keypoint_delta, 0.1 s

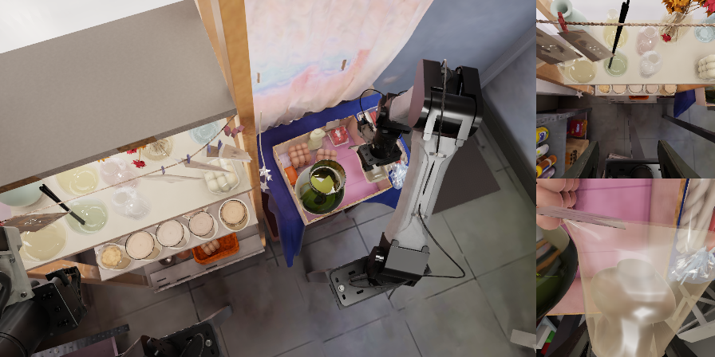R 320 963 326, 8 98 -17, 94 -1 33, 53. L -290 496 -3, -18 85 49, 94 -1 35, 54. Camera 751, 1 96 28, 100 -1 0

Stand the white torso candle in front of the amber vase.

R501490506511500511475502499 L500500500505500502496501499
